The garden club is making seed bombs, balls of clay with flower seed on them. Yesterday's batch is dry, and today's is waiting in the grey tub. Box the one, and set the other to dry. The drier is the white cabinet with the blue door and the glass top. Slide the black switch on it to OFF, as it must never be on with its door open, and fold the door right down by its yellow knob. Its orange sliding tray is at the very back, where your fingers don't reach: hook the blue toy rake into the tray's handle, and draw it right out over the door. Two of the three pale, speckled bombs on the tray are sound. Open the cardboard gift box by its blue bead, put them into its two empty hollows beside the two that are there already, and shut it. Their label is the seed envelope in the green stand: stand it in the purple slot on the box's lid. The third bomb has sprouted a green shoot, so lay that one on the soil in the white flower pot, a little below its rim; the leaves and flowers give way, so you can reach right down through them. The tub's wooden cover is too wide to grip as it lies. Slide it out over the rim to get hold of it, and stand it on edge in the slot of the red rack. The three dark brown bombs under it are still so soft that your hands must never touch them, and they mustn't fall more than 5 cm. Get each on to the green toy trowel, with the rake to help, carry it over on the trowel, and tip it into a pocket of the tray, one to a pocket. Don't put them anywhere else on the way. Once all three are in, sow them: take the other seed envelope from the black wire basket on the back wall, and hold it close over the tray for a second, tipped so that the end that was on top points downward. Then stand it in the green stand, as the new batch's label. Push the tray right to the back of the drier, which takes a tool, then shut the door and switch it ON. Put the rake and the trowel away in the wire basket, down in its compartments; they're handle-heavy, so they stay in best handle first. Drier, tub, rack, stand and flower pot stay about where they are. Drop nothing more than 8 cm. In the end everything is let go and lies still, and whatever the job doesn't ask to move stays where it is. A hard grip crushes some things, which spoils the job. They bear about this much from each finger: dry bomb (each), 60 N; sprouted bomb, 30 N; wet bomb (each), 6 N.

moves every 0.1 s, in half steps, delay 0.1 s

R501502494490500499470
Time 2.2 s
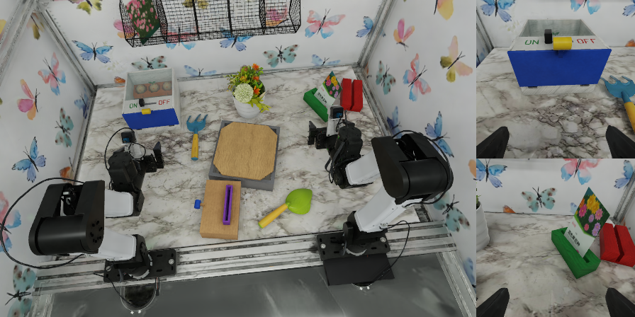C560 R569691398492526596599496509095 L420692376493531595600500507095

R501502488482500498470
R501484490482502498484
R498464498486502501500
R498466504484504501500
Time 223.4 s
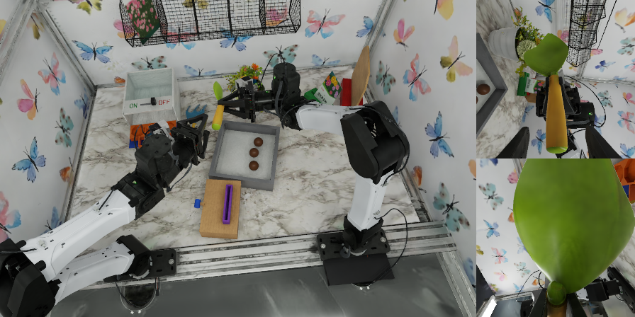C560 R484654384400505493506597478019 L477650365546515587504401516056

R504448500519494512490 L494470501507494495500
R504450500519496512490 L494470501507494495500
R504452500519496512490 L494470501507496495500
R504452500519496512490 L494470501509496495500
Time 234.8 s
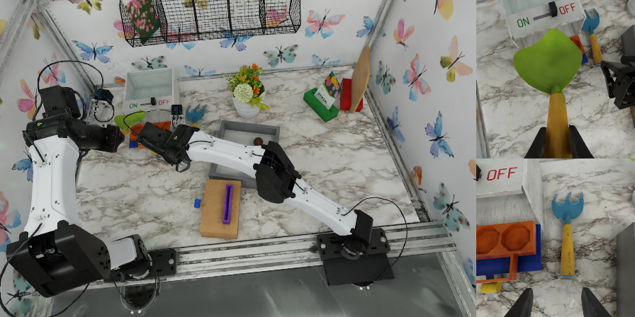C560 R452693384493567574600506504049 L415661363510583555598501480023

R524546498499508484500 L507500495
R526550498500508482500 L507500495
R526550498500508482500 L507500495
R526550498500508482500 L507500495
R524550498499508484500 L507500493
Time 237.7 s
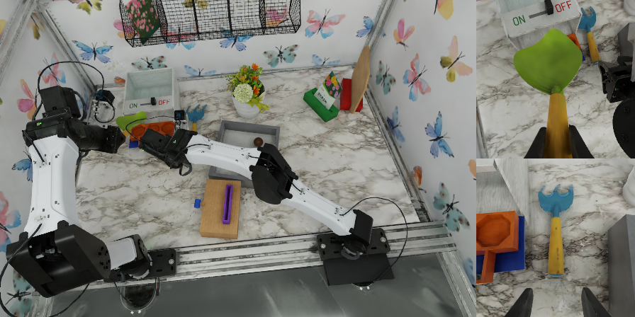C560 R455699384501568573600498501049 L416661362512583554598500479023

R498492500
R486488523502486504500
R476484544502476504500
R471476550501472506500
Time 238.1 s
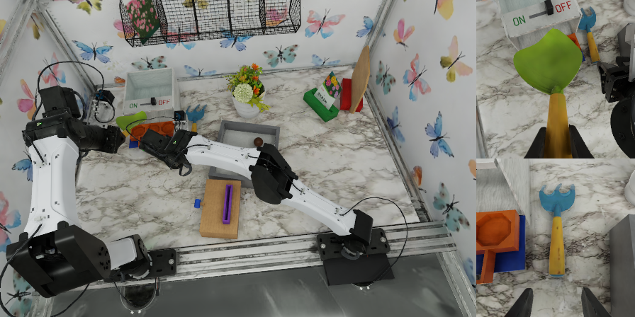C560 R455701385500568573600496503049 L416661362512583554598500479023

R477452558503478512500
R487450553503484512500
R492452539501488510500
R491448529501488510500
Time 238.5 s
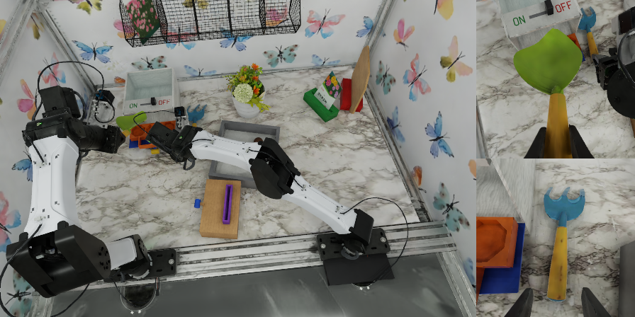C560 R455704393496568573599495510049 L416661362512583554598500479023

R490446525501490512500
R490446523501492512500
R494446524501494512500
R494446524503494512500
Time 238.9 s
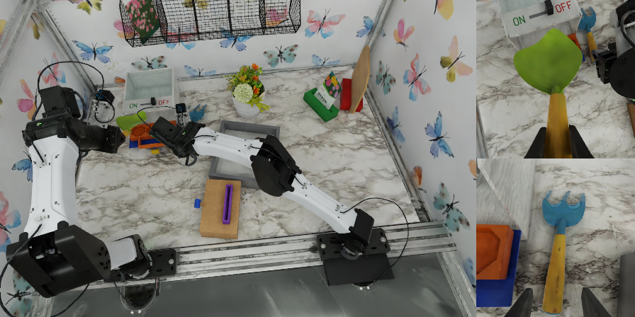C560 R456704396495569572599494512049 L416661362512583554598500479023

R494446526503494512500
R490446521503494512500
R491446513501494512500
R487446509501494514500
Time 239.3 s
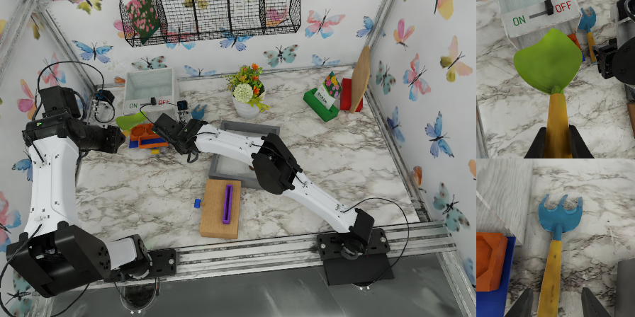C560 R457704398495569572599493513049 L416661362512583554598500479023

R485446507503494514500
R485446507503494514500
R487446507503496512500
R487444507503496512500
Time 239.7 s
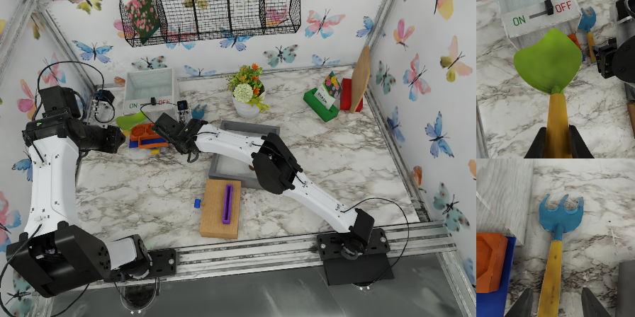C560 R456704398495569572599494513049 L416661362512583554598500479023

R489444507503496512500
R489444507503496512500
R487444507503496512500
R487444507503496512500
R489444507503496512500
R487444507503496512500
R487444507503496512500
R487444507503496512500
R489444507503496512500
R489444507503496512500
R489446507503496512500
R489450507503496512500
R491454507503496512500
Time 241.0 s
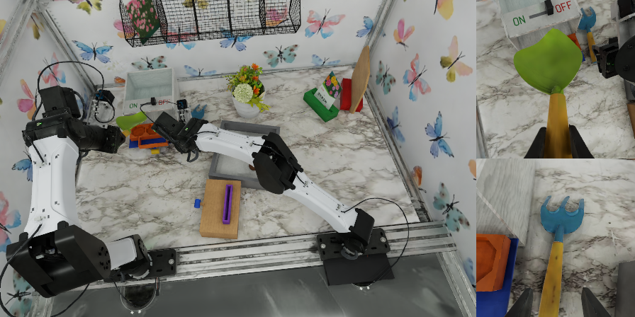C560 R456703398494569572599494514049 L416661362512583554598500479023

R491458507503498510500
R493460507501498510500
R493464507501498508500
R493464507501498508500
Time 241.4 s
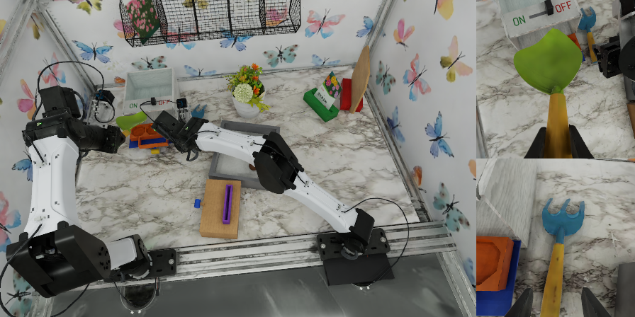C560 R456702398493569572599496514049 L416661362512583554598500479023

R493466505501498508500
R495470506501498508500
R496472504501498506500
R496472504499498506500
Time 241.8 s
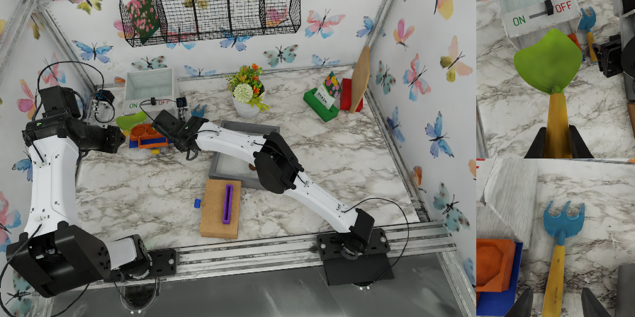C560 R455701399492568573599496514049 L416661362512583554598500479023

R495472506499498506500
R495472506501498506500
R495474506501498506500
R498480504499498506500
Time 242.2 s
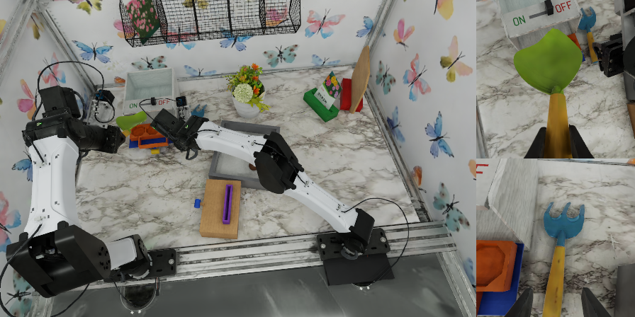C560 R455700399492568573599497514049 L416661362512583554598500479023

R498478504499498506500
R498478504499498506500
R496478504499498506500
R496480504499498506500
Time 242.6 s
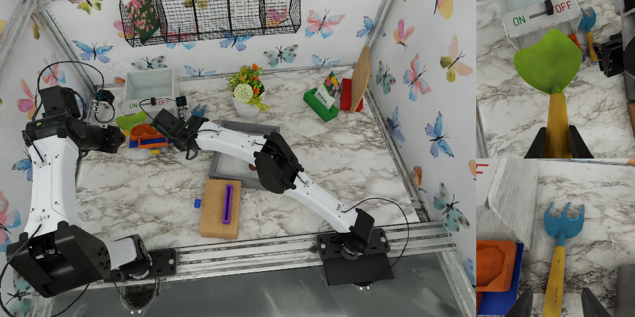C560 R455700399492568573599497514049 L416661362512583554598500479023

R496478504499498506500
R496478504499498506500
R496480504499498506500
R498478504499498506500
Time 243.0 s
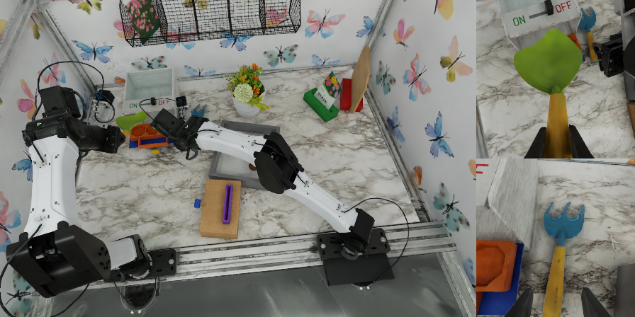C560 R455700399492568573599497514049 L416661362512583554598500479023

R498478504499498506500
R496478504499498506500
R490498519501498508500
R485518533503496510500
R486538539503496510500
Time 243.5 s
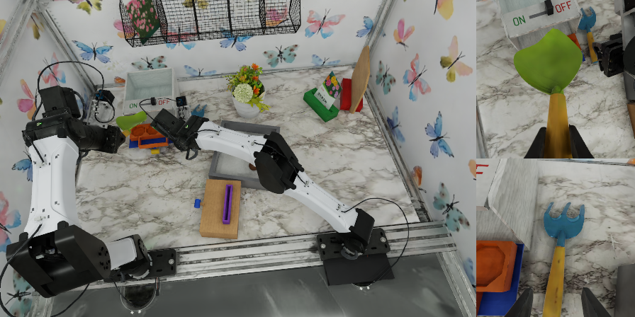C560 R455700399491568573599497514049 L416661362512583554598500479023

R488556539501498508500
R493566528
R493572515
R491562507
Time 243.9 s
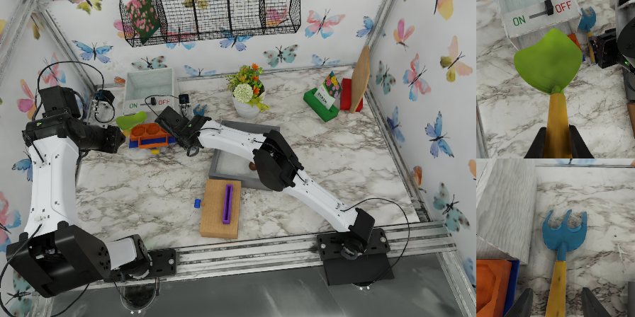C560 R455704405490566574599501513049 L416661362512583554598500479023

R491550505
R494548503
R498548502496498500500
R500550500496498498500
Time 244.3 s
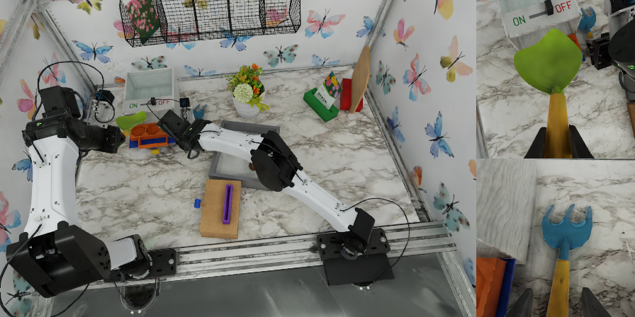C560 R454708405489566575599501514049 L416661362512583554598500479023

R500548500494498497500
R502548500494498497500
R502546500494498497500
R502540500
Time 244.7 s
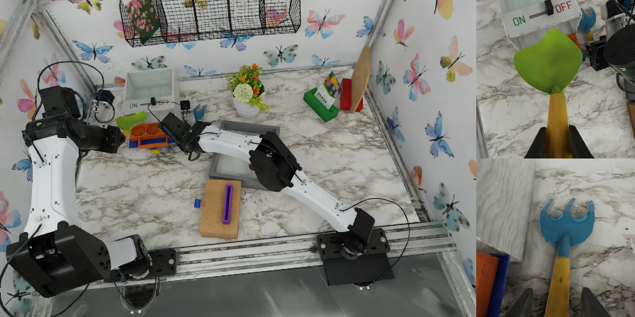C560 R455711405490566574599500514049 L416661362512583554598500479023

R500536500
R500534500
R500532500
R500532500
R500532500
R500532500
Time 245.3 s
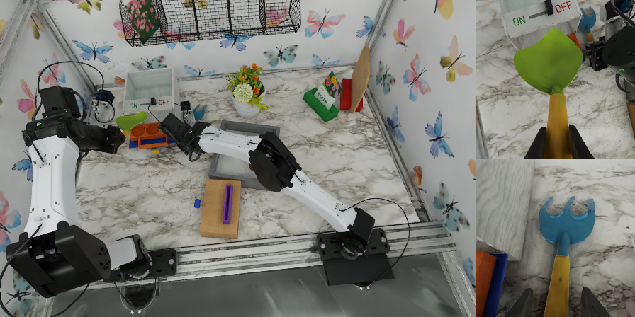C560 R455711405490567574599500514049 L416661362512583554598500479023

R502530500
R502522500
R500512502
R498506502
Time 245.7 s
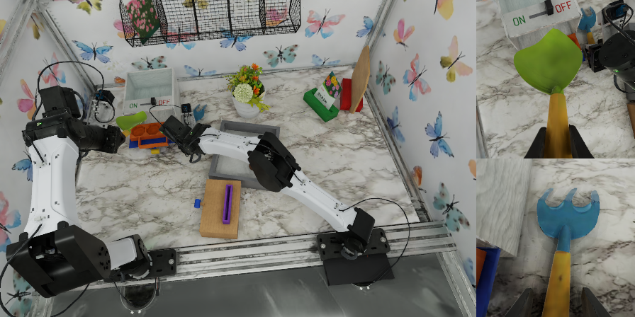C560 R455715404490568573599499514049 L416661362512583554598500479023

R500506502
R500506502
R500506502
R500506502
R500506502
R500506502
R500506502
R500506502
R500506502
R500506502
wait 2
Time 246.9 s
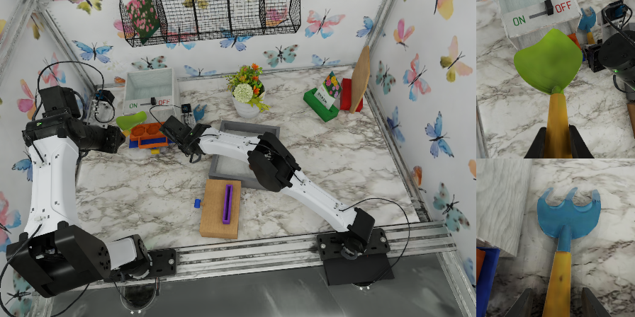C560 R455715404490568573599500514049 L416661362512583554598500479023

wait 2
R500502502500498500460
R500500502500498500460
R500500500500500498470
R500498500502500498477
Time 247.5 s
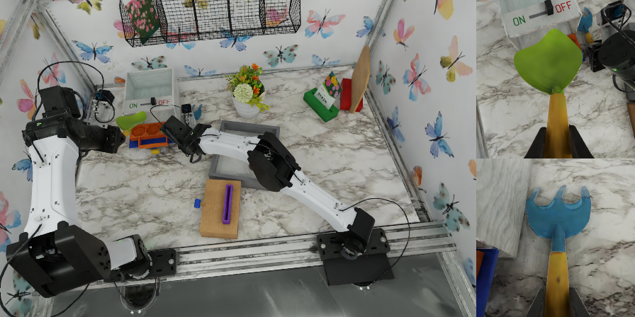C560 R455716405489568572599500515023 L416661362512583554598500479023

R500498500502500498477
R500498500500500498477
R500498498
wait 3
R511456489499498494490
R518416480497496492490
R523372474494488495490
R521330468496478502490
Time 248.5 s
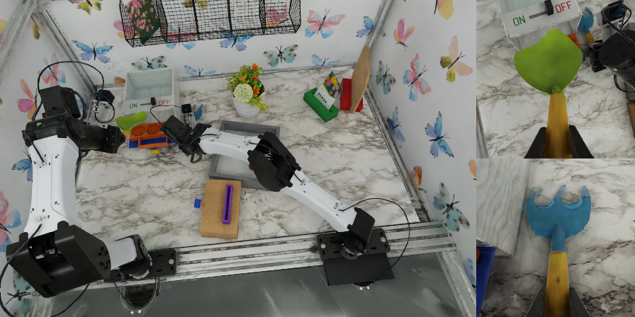C560 R456715404491570571599497516023 L416661362512583554598500479023

R532324461493464507490
R546334460493452509490
R577368453487442505490 L529510507504530502490
R593396448484436502490 L559520514507560507490
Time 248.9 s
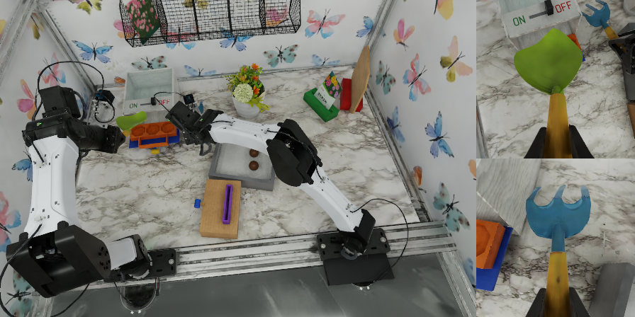C560 R465697397483576563595495532023 L416661362512583554598500478023

R604412439480432500490 L579532517505576509490
R605414431478428500490 L585548518501580506490
R605412425478426502490 L583558516497578506490
R610414416476424500490 L579560511497576506490
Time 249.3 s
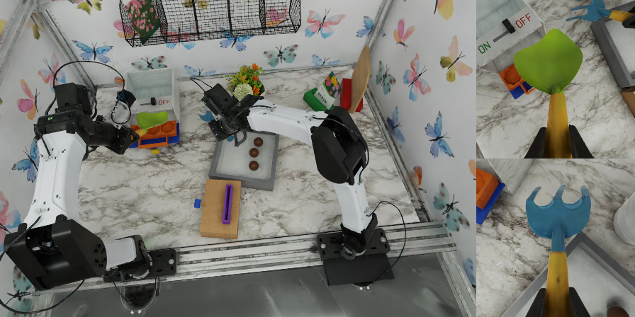C560 R485689390471585545582498557023 L426663364526582550585505447023

R617424410474422500490 L581556510499578506490
R619434405474422500490 L580554507500578504490
R626450403474420500490 L580552505500576504490
R628460399474420500490 L578546507500576504490
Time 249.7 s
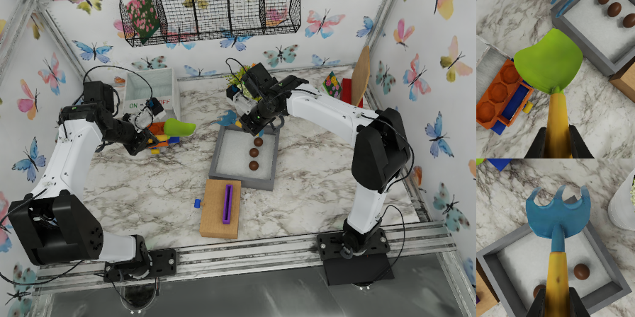C560 R506679382463590524561504579023 L438671367540584536559506419023

R628472399474420500490 L580540507500576504490
R628480397474420500490 L578540505498576502490
R626490397474420500490 L577544497496576502490
R626496397474420500490 L575546491492576503490
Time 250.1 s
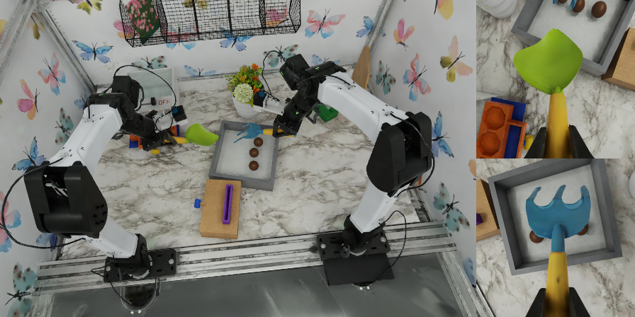C560 R528677375464593501534513593023 L450677370547586521524510403023

R619500413474436502490 L577544495490570503490
R613504428474452502490 L578544501488562501490
R570500442480468504490 L551534493488542499490
R531498451484476504490 L524524482488524499490
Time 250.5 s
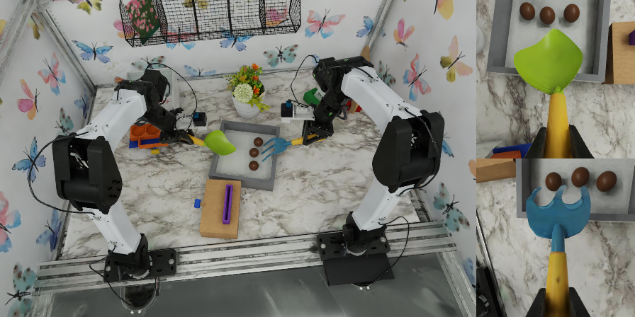C560 R548679370468593484512520597023 L463683375549587505490511401023

R504494456488482503490 L507512472486510497490
R496492459488488503490 L500508476486504497490
R495492463488492503490 L500508478486504497490
R495492465488496503490 L502508478486502497490
